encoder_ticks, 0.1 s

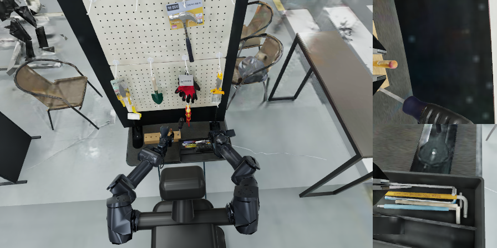R joints -43 -18 51 -48 -141 -11 -51, 598 -206 69, 35 9 -93, -93 -11 -36, 2. L joints -31 18 -47 -69 44 20 21, 625 77 139, 84 -20 -50, -24 -97 -1, 29. Camera -159 -25 1448, 55 -1 -84, -6 -100 -3
1560,1844,2632,1502,443,1922,1472,2,1693,2253,1513,1259,2549,2274,2286,29

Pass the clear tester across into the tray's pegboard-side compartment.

1550,1857,2634,1542,442,1938,1490,0,1683,2243,1505,1281,2537,2276,2288,30
